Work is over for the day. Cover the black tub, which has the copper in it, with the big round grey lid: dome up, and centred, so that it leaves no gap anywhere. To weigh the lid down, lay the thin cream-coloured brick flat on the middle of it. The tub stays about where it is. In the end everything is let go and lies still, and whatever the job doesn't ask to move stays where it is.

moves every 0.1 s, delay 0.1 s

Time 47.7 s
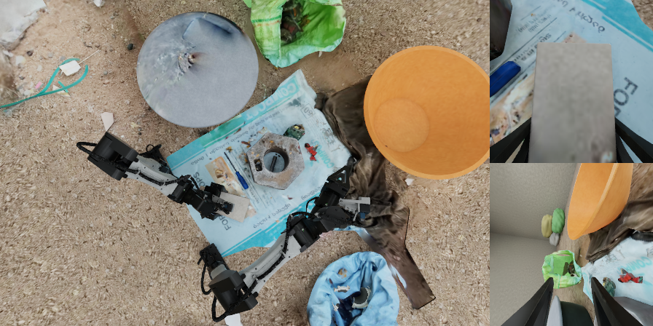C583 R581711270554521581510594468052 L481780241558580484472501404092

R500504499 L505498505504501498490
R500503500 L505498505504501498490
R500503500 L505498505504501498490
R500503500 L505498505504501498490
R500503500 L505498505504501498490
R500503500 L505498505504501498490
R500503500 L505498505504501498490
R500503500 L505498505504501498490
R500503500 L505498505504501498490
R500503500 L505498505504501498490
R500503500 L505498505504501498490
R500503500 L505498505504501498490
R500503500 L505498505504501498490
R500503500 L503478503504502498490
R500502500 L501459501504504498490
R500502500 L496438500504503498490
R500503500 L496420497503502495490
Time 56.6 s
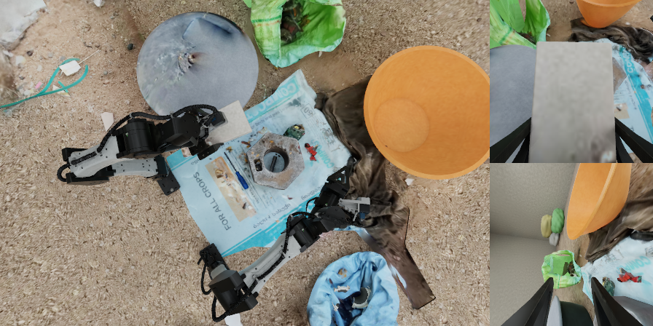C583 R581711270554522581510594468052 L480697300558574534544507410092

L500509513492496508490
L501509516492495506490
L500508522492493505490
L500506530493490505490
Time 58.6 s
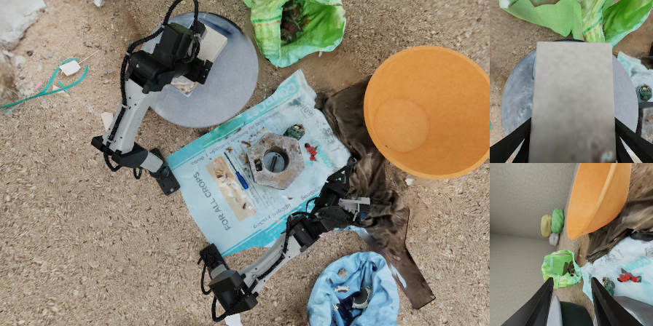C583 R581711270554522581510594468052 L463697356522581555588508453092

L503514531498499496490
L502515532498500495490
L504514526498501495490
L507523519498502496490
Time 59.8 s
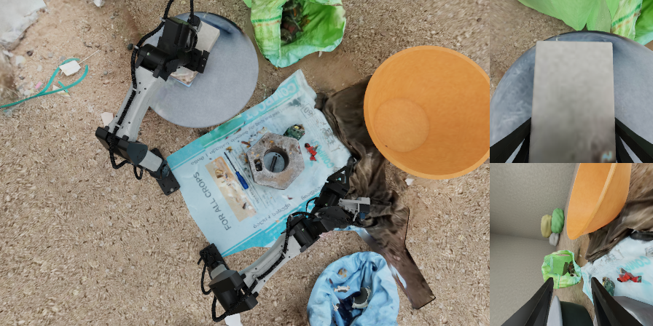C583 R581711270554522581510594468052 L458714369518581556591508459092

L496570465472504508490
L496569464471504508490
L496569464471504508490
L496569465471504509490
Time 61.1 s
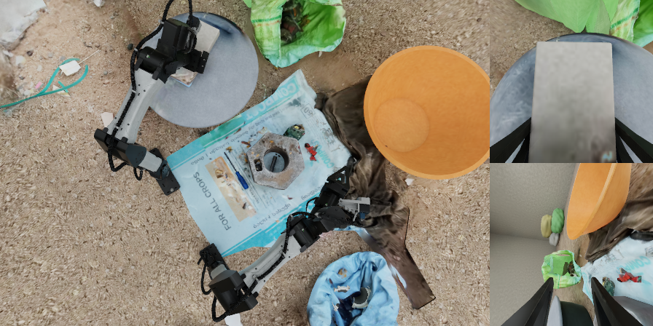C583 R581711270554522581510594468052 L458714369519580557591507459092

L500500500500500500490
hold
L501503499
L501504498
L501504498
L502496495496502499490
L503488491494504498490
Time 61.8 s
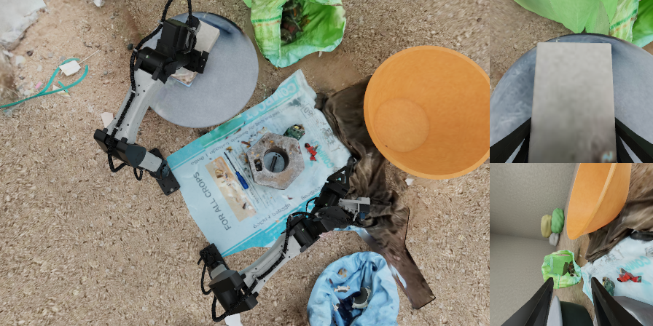C583 R581711270554522581510594468052 L458714369520579558591507459092

L505488482492505497490
L508489475493507496490
L507489473494506495490
L504493477496505496490
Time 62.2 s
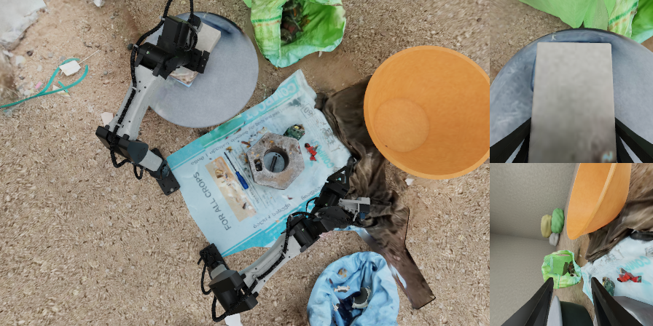C583 R581711270554522581510594468052 L459714368520582553590505458092

L503496478496505496490
L503499478496504496490
L503500478496504496490
L503502479496504496490
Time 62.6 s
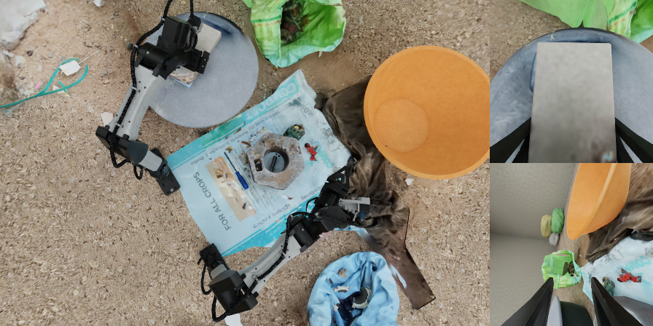C583 R581711270554522581510594468052 L459714368521582553590505458092

L503505479496504497490
L503508479495504497490
L503511479495504497490
L503511479494504498490
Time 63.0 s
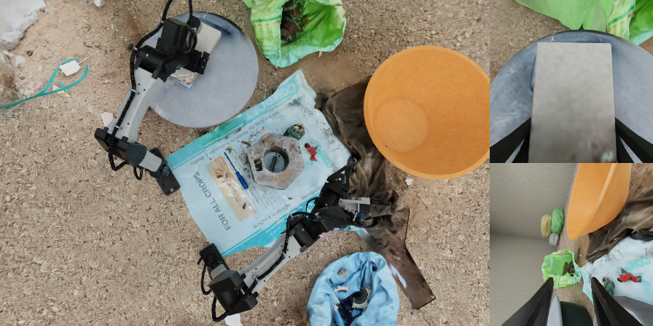C583 R581711270554522581510594468052 L459714368522581555590505458092

L503511479493504498490
L503511479492505499490
L503511479492505499490
L503511479492504499490
L503511479492504499490
L503511479492504499490
L503511479492504499490
L503511479492504499490
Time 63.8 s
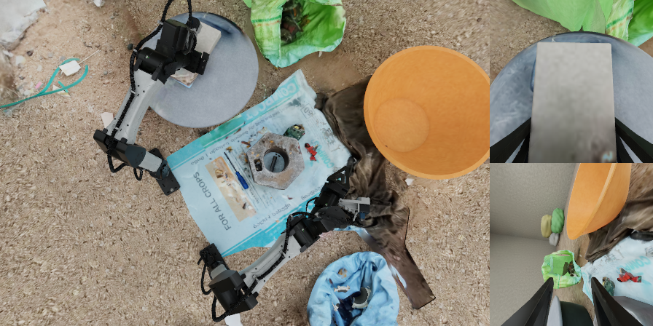C583 R581711270554522581510594468052 L459714368522580556590505458092

L503511479492504499490
L502511480491504499490
L502510481492504500490
L501510483492503500490
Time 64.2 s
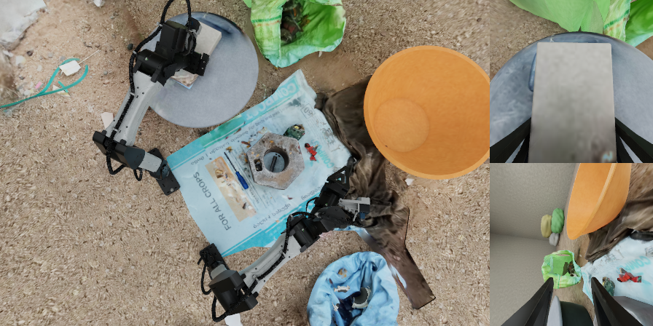C583 R581711270554522581510594468052 L460714367524579556590503457092

L501510483492503500490
L501510483492503501490
L501510483492503501490
L501510483492503501490
L501510484492503501490
L501510484492503501490
L501510484492503501490
L500510484492503501490
L500510484492503501490
L500510485493503501490
L499510486493502501490
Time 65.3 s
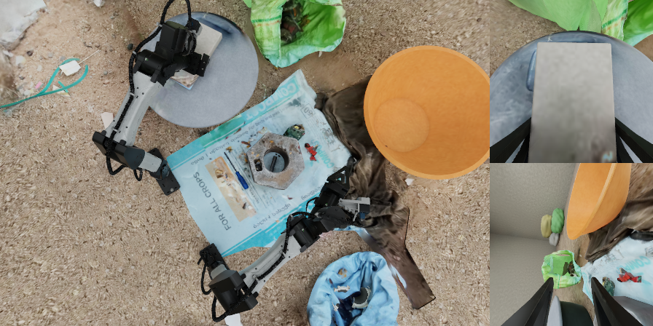C583 R581711270554522581510594468052 L460714367525579555590502456092

L499510486493502502490
L499510487493502502490
L499510487493502502490
L499510487493502502490
L499510487493502502490
L499510487493502502490
L498509488494501502490
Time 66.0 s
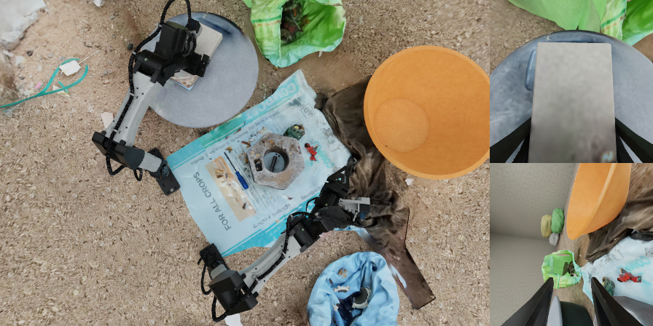C583 R581711270554522581510594468052 L460714366526580555590501456092

L499508490495501502490
L499508490495501502490
L498508491495501502490
L498508491495501502490
L498508491495501502490
L499508491495501502490
L499508491495501502490
L498508491495501502490
L498508491495501502490
L498508492495501502490
L499506494495501502514
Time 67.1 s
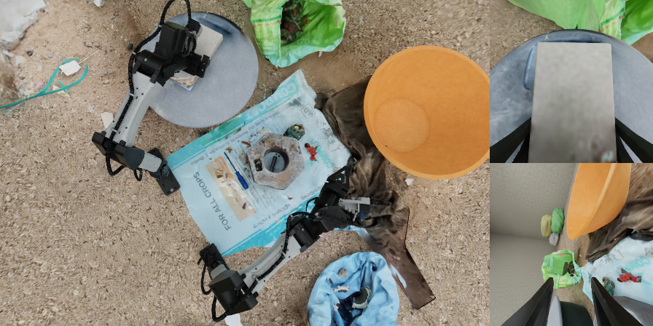C583 R581711270554522581510594468052 L460714365527580554589501455092

L500504498495501502500
L497495492495500502500
L494484489497500501500
L488474480502499500500
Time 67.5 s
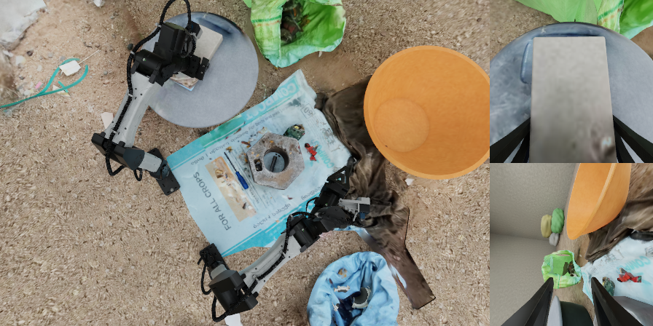C583 R581711270554522581510594468052 L460713361527583549588499453094

L482465472507499498500
L479462468512498496500
L478465470514497495500
L477477480512495497500
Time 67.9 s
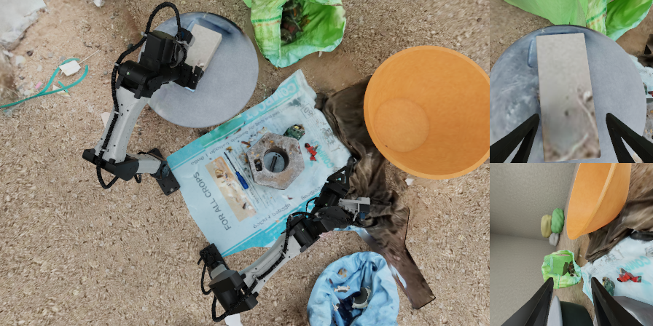C583 R581711270554522581510594468052 L456701347534577553586497450094

L481488495509494500500
L484493502508493501500
L485493505507493501500
L485492506508493501500
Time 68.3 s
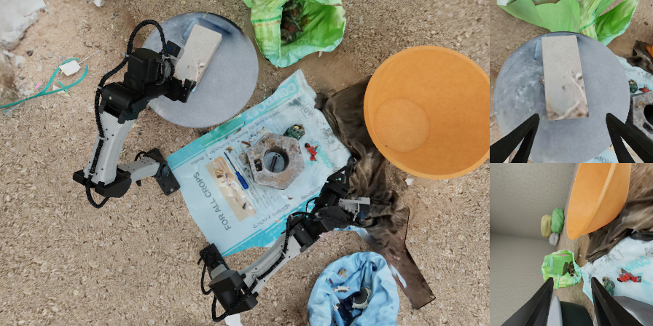C583 R581711270554522581510594468052 L453698340537574557586496449094

L486489507508493500500
L487491510508493501500
L488493512507493501500
L488495513507493501500
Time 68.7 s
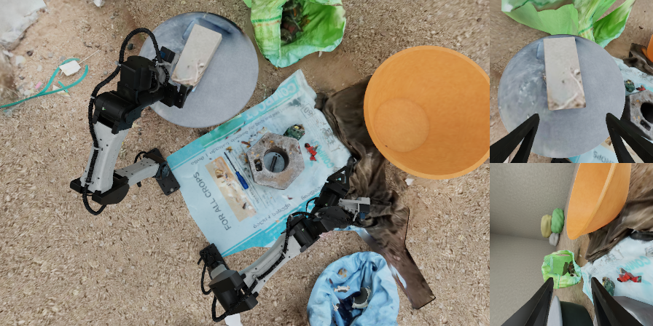C583 R581711270554522581510594468052 L451695336539570559586496449094

L488494513507492501500
L488492513507492501500
L489492515507492502500
L490494518506492502500
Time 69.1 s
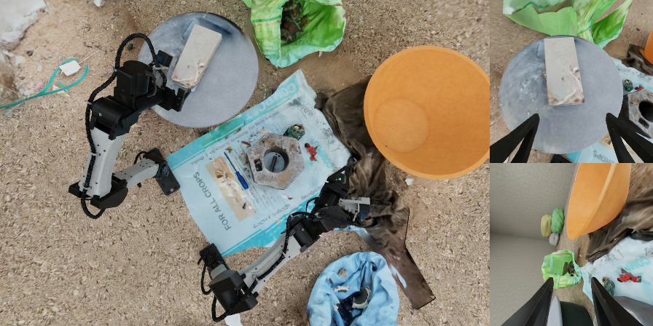C583 R581711270554522581510594468052 L450694333540569561585496448094

L490496519505492502500
L491496520505492502500
L491496519505492502500
L491496519505492502500
L491496520505492502500
L491496520505492502500
L491496519505492502500
L492496519505492503500
L491496519505492503500
L491496520506492502500
L491495521506492502500
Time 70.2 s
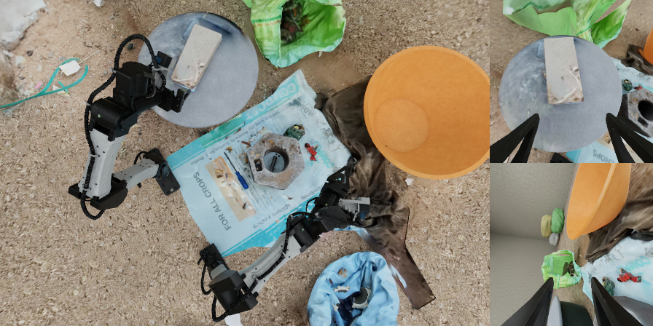C583 R581711270554522581510594468052 L450695333540569560585496448094

L491495521506492502500
L500500500500500500500
hold
L498500503
L495498511503496501500
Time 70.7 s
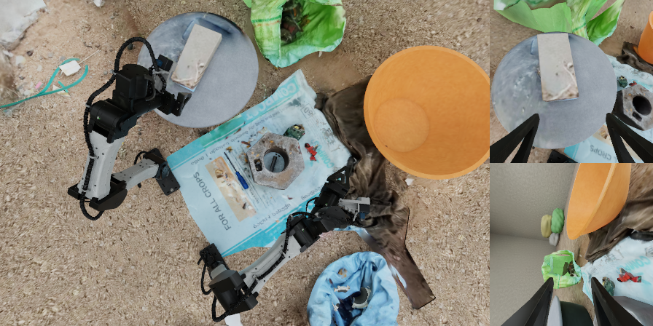C583 R581711270554522581510594468052 L451695329544570556583492444094

L495498517504494502500
L494498518504494503500
L494498519505493503500
L494497519505493503500
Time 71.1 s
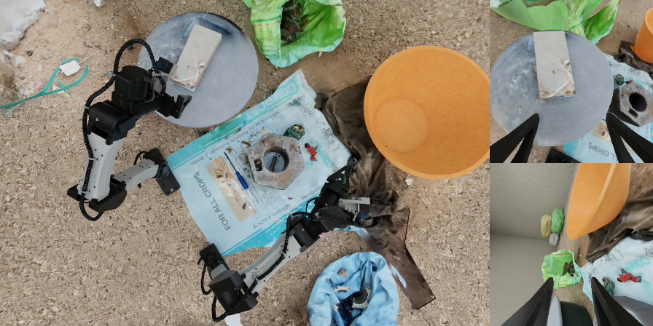C583 R581711270554522581510594468052 L451695328545571555582492444094

L494497520505493502500
L493497521505493502500
L493497521505493503500
L493497520505493503500
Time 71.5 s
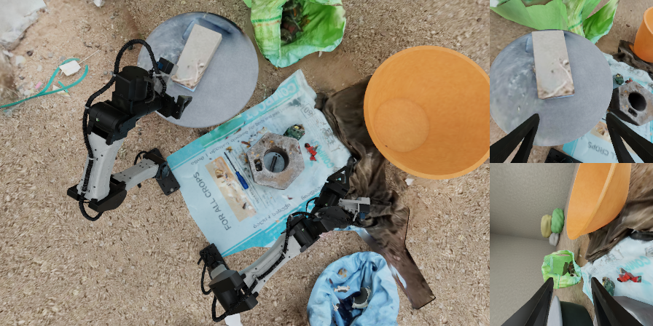C583 R581711270554522581510594468052 L451695328545571554582491443094

L493497520505493503500
L493497521505492503500
L493496521505492503500
L493496521506492503500
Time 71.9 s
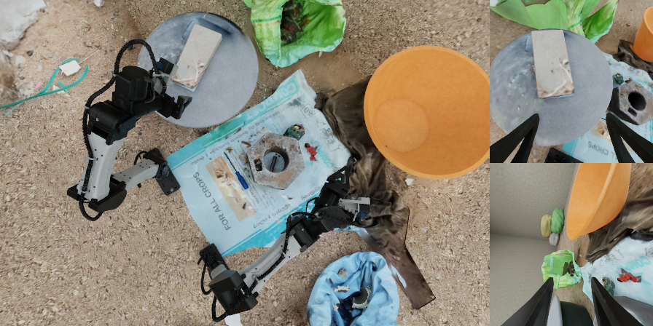C583 R581711270554522581510594468052 L451696328545571554582491443094

L493496521506492502500
L493496522506492502500
L492496522506492502500
L493496522506492502500
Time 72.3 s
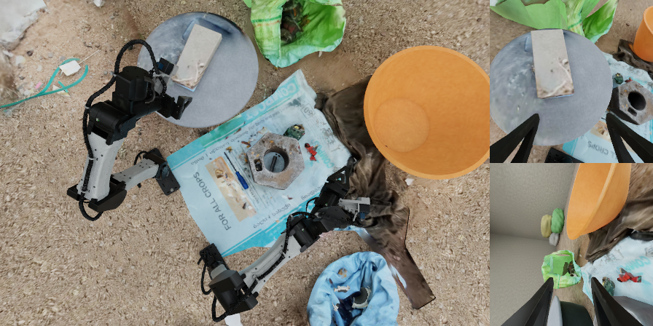C583 R581711270554522581510594468052 L452696327545571554582491443094

L493496522506492502500
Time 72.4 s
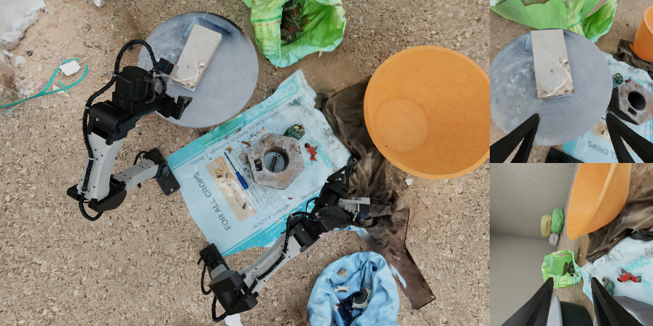C583 R581711270554522581510594468052 L452696327545571554582491443094

done
